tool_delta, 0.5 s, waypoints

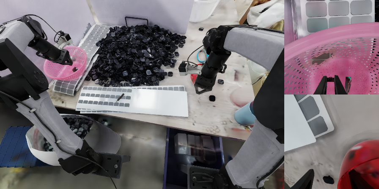R 220 509 280, -6 99 -12, 44 13 89, 62. L -425 482 440, 7 96 26, 95 2 -32, 14. Camera 553, -7 90 44, 100 8 0

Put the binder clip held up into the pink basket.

R500497507500500497501 L493507507497497500498
